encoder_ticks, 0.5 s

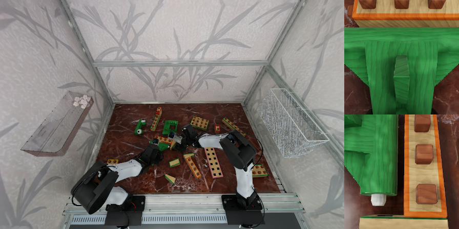R joints 38 118 66 -1 -24 -28, 334 43 20, 19 66 -73, 96 -28 -1, 63. L joints -34 79 22 7 -13 -14, 274 166 25, 64 -16 -75, -26 -96 -2, 43. Camera -116 56 886, 64 0 -77, -1 -100 -1
2482,3387,2794,2040,1777,1734,63,1664,2948,2299,2126,1903,1893,43

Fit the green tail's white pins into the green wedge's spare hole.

2482,3391,2790,2025,1778,1733,21,1660,2965,2315,2117,1900,1889,0
